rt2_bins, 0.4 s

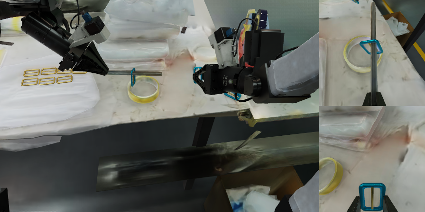R 396 -130 63, 67 51 -53, 44 -86 -27, 28. L 391 118 81, -15 -79 -60, -99 17 1, 7. Camera -74 -12 484, 66 -2 -75, 0 -100 3

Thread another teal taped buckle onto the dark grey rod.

0 109 154 136 129 65 186 254 128 128 128 128 128 128 255
